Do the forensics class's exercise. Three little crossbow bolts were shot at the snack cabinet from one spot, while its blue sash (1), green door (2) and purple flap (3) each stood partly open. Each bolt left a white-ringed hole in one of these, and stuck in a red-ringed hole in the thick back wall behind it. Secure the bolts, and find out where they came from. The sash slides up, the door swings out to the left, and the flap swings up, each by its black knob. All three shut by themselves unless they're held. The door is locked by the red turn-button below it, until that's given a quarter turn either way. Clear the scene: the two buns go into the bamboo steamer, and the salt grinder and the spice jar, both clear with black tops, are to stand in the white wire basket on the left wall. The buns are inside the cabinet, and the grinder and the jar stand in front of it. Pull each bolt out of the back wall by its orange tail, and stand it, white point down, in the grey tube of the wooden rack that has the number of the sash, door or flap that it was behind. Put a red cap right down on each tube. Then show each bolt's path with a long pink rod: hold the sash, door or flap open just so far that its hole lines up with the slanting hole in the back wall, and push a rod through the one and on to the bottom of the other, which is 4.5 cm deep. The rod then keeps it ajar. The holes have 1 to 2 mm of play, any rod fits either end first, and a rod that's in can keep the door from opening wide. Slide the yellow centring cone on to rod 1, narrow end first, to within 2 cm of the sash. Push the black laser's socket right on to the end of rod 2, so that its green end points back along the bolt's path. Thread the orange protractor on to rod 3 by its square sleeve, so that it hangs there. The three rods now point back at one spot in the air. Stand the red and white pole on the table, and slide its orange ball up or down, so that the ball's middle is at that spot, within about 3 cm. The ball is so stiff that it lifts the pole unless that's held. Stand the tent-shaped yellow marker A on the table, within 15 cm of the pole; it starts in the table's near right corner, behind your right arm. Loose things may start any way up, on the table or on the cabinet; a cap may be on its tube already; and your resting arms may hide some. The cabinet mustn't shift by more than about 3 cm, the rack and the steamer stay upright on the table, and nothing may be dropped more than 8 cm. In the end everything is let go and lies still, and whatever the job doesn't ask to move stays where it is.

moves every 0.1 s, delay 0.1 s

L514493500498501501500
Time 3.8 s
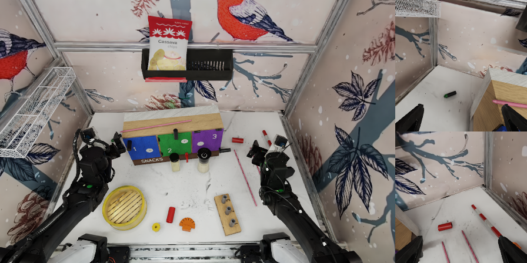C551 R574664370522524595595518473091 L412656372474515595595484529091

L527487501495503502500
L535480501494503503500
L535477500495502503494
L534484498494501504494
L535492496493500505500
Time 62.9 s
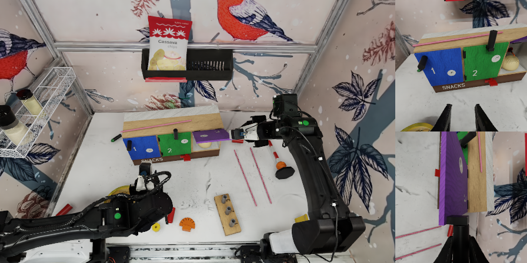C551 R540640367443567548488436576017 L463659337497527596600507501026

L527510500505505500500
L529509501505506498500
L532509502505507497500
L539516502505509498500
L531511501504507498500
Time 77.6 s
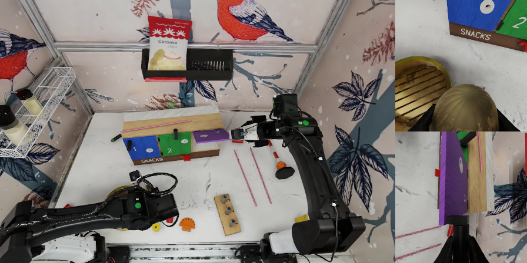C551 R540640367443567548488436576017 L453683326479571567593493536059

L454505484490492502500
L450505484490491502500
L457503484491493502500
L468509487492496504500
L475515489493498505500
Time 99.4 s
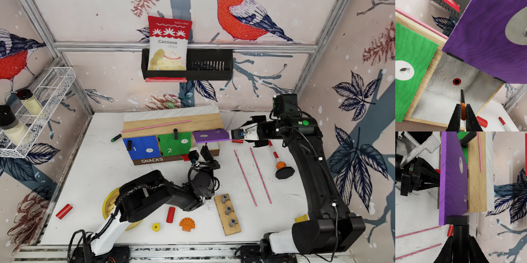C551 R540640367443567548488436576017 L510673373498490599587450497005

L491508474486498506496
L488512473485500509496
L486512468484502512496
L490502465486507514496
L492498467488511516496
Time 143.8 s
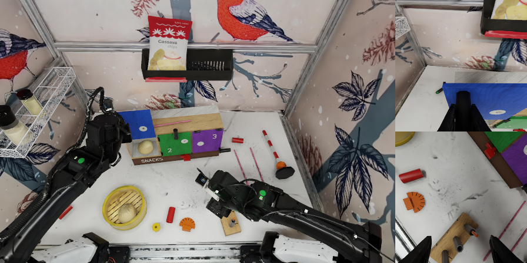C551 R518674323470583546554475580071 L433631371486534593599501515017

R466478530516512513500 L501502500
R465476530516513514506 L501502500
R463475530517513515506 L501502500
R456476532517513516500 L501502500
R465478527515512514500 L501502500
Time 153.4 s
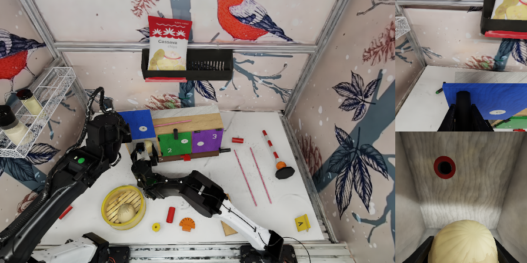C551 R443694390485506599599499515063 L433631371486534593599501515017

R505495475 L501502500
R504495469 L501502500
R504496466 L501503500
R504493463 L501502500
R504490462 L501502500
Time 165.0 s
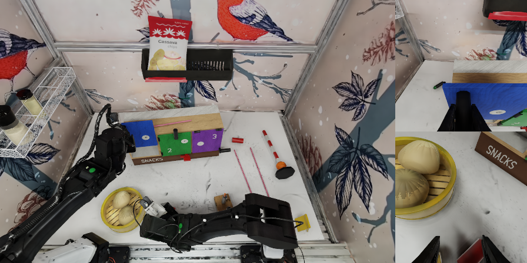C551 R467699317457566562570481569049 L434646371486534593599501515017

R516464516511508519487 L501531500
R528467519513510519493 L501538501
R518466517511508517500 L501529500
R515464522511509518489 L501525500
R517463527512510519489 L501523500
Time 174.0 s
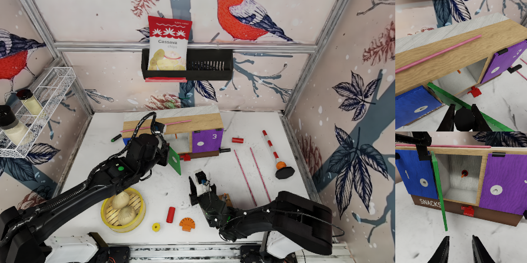C551 R500682344460518590591499540026 L472658366530549582594500466018

L465501493
L470501495
L474501500500497500490
L477501503
L477501504500497500490
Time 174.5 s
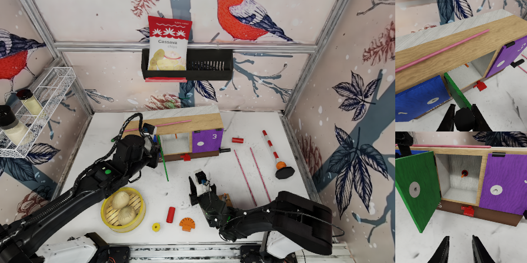C551 R500682344460518590591499540026 L464658364532550581593500463018

L477501505500496500490
L478501506501495500490
L480501506501495500490
L480501507502495500490
L481501507502495500490
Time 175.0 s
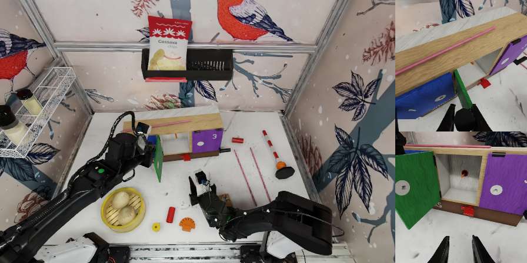C551 R500682344460518590591499540026 L459658365532551580593499463018

L484501506502495500490
L489500505502496500490
L493501503502497499490
L494501503502498499490
L494501503502498499490
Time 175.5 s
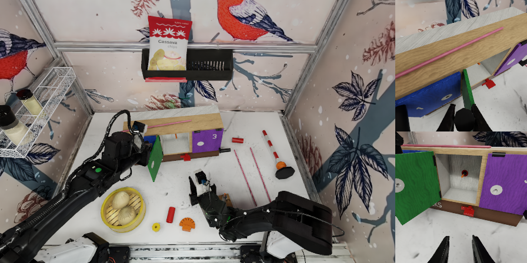C551 R500682344460518590591499540026 L456658366530551580594499465018

L495501503502498500490
L497501502
hold
L498501501
L498501501
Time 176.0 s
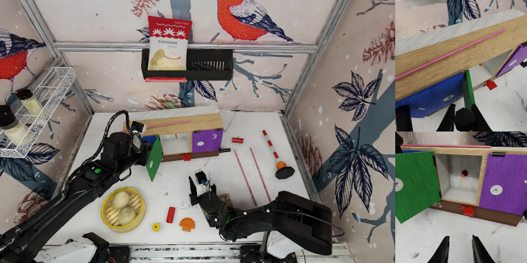C551 R500682344460518590591499540026 L455658366530550581594500466018

hold
hold
R492497513503503501500
R485494526505505502500
R481490533507506503500
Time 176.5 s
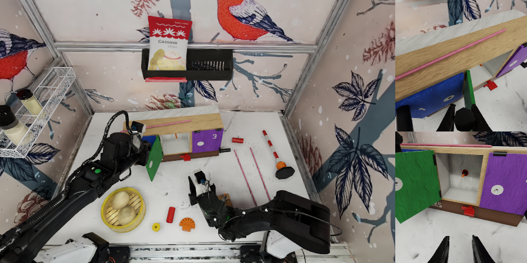C551 R498683346461519590592498540026 L455658366530550582594500466018

R481483537509508505500
R481480537510508506500
R483481536510508506500
R486484538510509505500
R488486539510509504500
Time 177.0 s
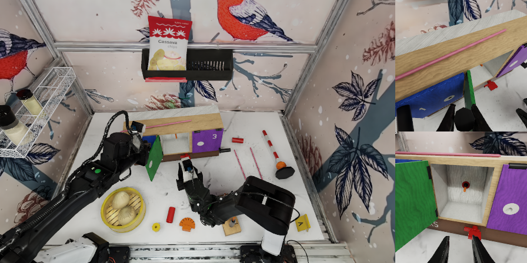C551 R489681360468510594595498532026 L455658366529550582594500466018

R489487538509509504500
R492491536507507503500
R496494532505505502500
R498496529504504501500
R499499519502502500500
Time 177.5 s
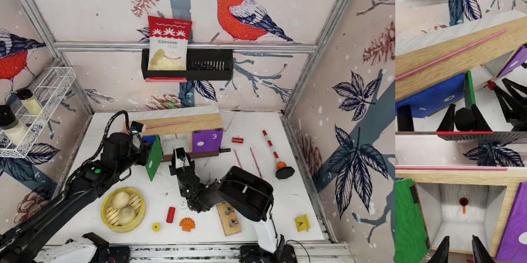C551 R483679375476502597597499524026 L454658366529550582594500467018

R497500515
R496501513
R496503514
R497505513
R498506511
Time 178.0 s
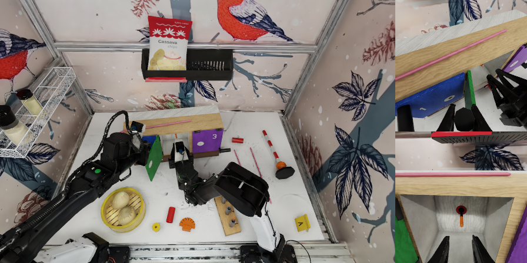C551 R483677381478499598598500522026 L454658366529550582594500467018

R497506510
R497506510
R497507511
R498507508
R499506505
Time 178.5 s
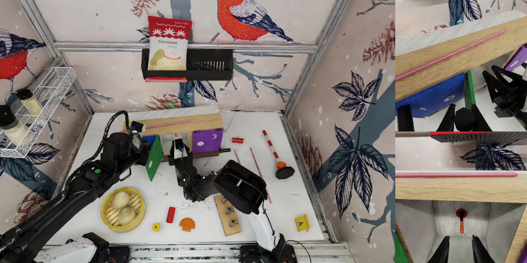C551 R482678385478499598598500522026 L454658366529550582594500467018

R500505503
R500505502
R500504502
R500504502
R500504502
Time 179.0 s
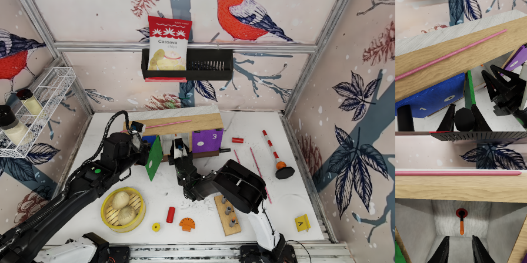C551 R482679386478500597597500522026 L454658366529550582594500467018

R500503501
hold
hold
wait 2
R499501507502500501494
R497502514502500501494
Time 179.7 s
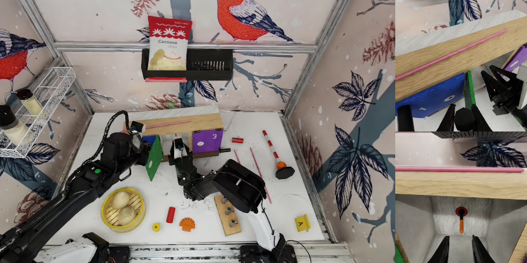C551 R481680386477501597597499523025 L454658366529550582594500467018

R496502518503500501491
R497500517504500502494
R497497512504500502500
R498496506503499502500
R499494502503499502500
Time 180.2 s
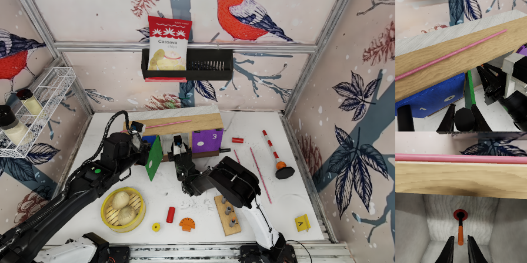C551 R480682393478499598598497522015 L454658366529550582594500467018

R499493500503499503500
R500493500502500503500
R500494500502500502500
R500494500
R500494500502500502486
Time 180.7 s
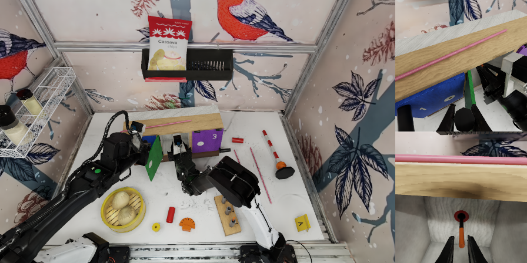C551 R480682393477498597597498523015 L454658366529550582594500467018

R500496500501500502486
R500497500
R500498499
R500498499
R500496499499500501497
R500495499497500500497
R499495498
R497494497
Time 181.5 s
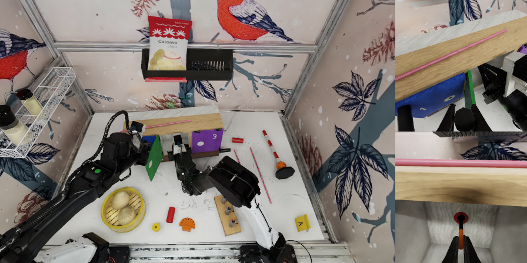C551 R480681393477498597597498522005 L454658366529550582594500467018

R498494494
R500493492
R502493490
R502493488
R502494488
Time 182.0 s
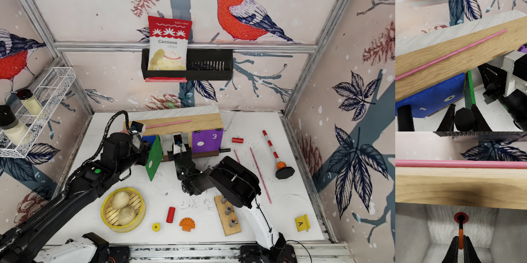C551 R480681392477499597597498523005 L454658366529550582594500467018

R501494490
R501494492
R501494493
R501494493
R501494493
R500495494
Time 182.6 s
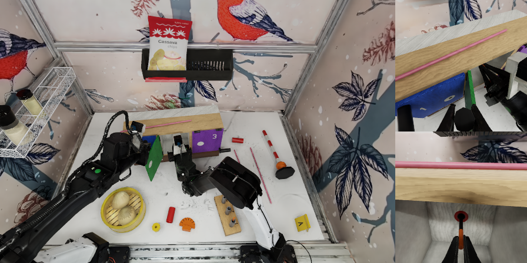C551 R481681391477499597597498523005 L454658366529550582594500467018

R500496496
R500497498
R500497499
R499497500
R499497500
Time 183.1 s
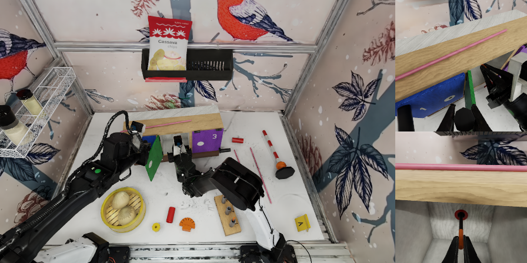C551 R481680390478501598597498522005 L454658366529550582594500467018

R499497500
R499497500
R500497500
R500497500
R500498500
R500498500
R500498500
R500498499
R501497497
R501497494
R502497492
R502497491
R502497491
R502497491
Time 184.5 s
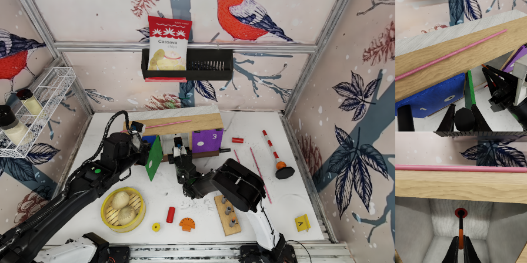C551 R481680387478501598598498522005 L454658366529550582594500467018

R503497491
R502498494
R501498497
hold
hold
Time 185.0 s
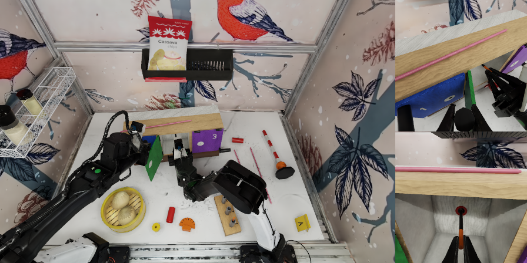C551 R482679385478501598598498522005 L454658366529550582594500467018

hold
R502499494
R504497487
R506496475
R508495467
R511497461499500499497
R514501461498502498497
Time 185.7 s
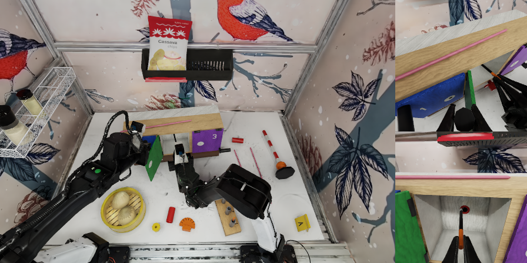C551 R482675376475498597597501525005 L454658366529550582594500467018

R516504461498503497497
R513507476498504497497
R520513480494503493497
R528517480491502489497
R530519480489501487497
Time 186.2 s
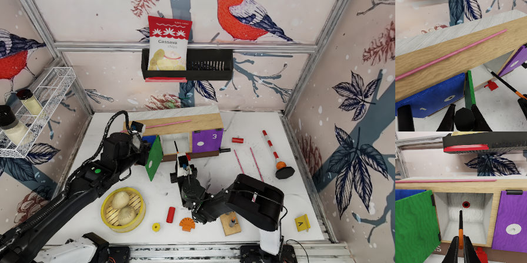C551 R487672361473498596596502527005 L454658366529550582594500467018

R531524486486499484497 L515500495
R534534494482497480497 L529501491
R528540499483498479497 L528500491
R533540500481498478497 L530497497501499499490
R535541498479497477497 L527500503500496499490
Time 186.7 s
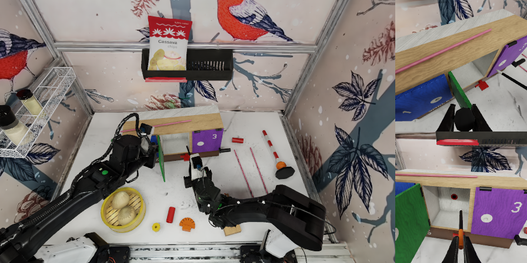C551 R499669356472511595596497528005 L465658364533549581593500462018

R535540497479498478497 L520501504499494499490
R538533494479499480497 L518500509499494499490
R539533492478499479497 L516500511499494500490
R544529491477500478497 L518500514499495500490
R545519488478500480497 L514500516499495500490
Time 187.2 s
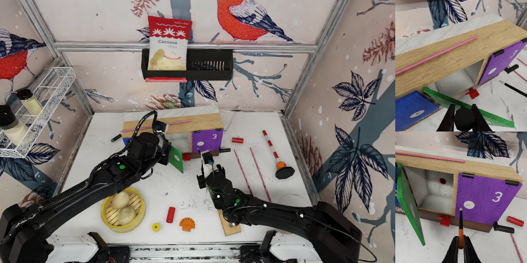C551 R512670355473528592595489531005 L475658368532549581593500463018

R542513485478500481497 L510500516499496500490
R542510483478500481497 L509500516499496500490
R531517486481500483497 L505501509499497500490
R531517482480499483497 L503500505
R532515477479498483497 L501501503
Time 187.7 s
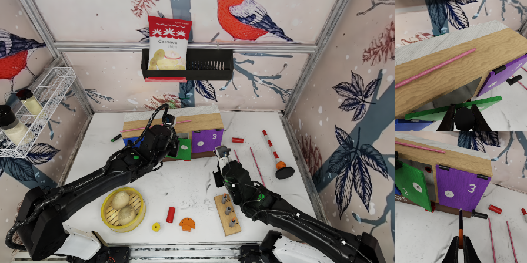C551 R526664352478543588594484531005 L480658376529548583594500467018

R538505473479498484497 L503500504
R529504478484498487497 L502501502
R527508473482496486497 L502501502
R527513468478495484497 L502501503
R531507464476495484497 L502500505
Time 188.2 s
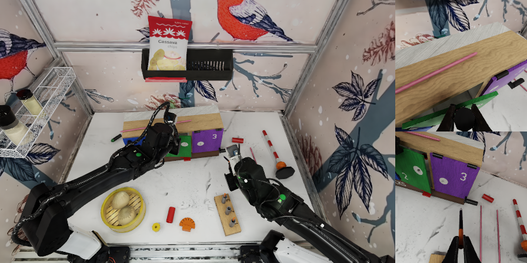C551 R535659345480555581592481536005 L481658378528548583595500468018

R530504458474493485497 L502500503498501500524
R528506452471491485497 L501501499498501500524
R521515460474492486497 L501500496498501500521
R515520461472492487497 L501496495
R510524460469491487497 L501494495499501497500
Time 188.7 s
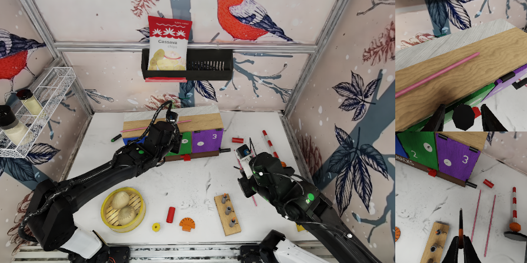C551 R542652333478570568587482546005 L481660380527550582594503467041

R504522462467490487497 L501493496499500496500
R500521464466490488497 L502493496499500496500
R495526468467491488497 L498486483499501496500
R492528472468492487497 L494478471498501496500
R494525476473494489497 L492476469499500497500
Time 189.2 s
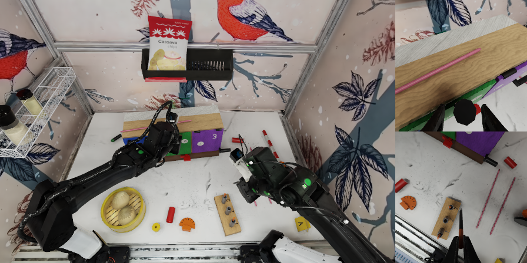C551 R540656325479588543580490559005 L480660379527552581595502468041

R492529480475495489497 L494487465492501500500
R490534482475496489497 L495504465483501504500
R494539484480497491497 L496518466476501507500
R500545486484499492497 L497522465474501507500
R506535487488500494497 L498530462471501507500
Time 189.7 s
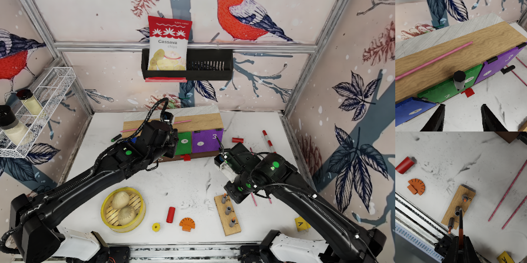C551 R534667322485597521575497566005 L479652368528560575594499466041

R505520490491500495497 L498538460469501508500
R504508493494500497497 L497540457469500508500
R505507493493500496497 L496539456469500508500
R507508491493500495497 L496538455470498508505
R507508491492500495497 L497538456470497508505
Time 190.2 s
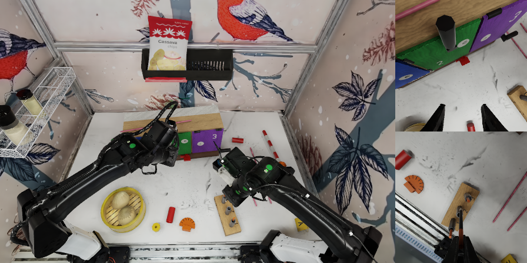C551 R533672321485597519575499566005 L478662355522583552594496466042

R508508491493500495497 L497539456470496508500
R507507492494500495497 L496539456471496508500
R505505494496500496497 L496540456471495509500
R504503496497500498497 L497540456472495509500
R502502499 L497530467479496507500
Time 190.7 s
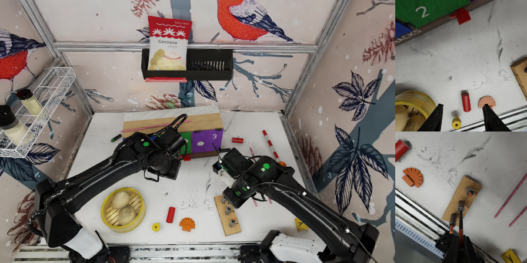C551 R534673319489598513574500567005 L478674342513596523596494472046

L497531468480495507500
L496534467480495508500
L496535468481495508500
L495542466480495509500
L495543467480495509500
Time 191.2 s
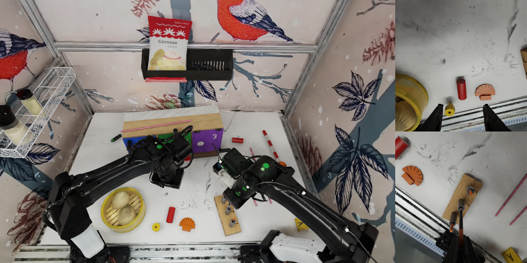C551 R535674319489599512575500566005 L479684334507600505597495477046

L495543467481495509500
L496533474485496507500
L496529479489497505500
L497525484493498503500
L496527485494498503500
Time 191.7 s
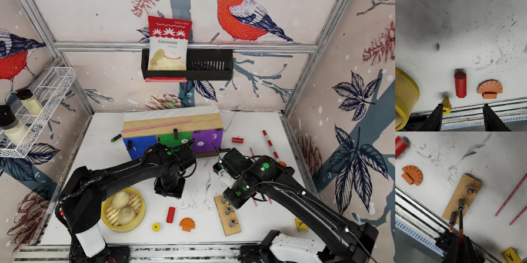C551 R535674319489599512575500567005 L478696327501599490598497482046

L496526486494499504500
L496523488495499504500
L496521488495499504500
L495519488495499504500
L494519487495499504500
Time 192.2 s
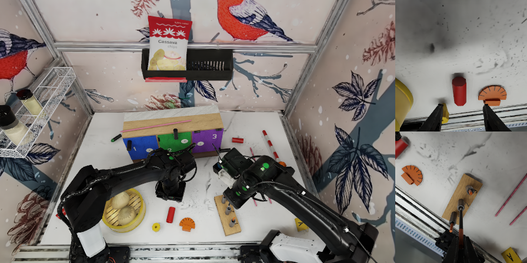C551 R535674319489599512574500567005 L479702326501599489598497482046

L494519487495499504500
L493518487494499504500
L493515487495499504500
L493512488495499504500
L492511488495499504500
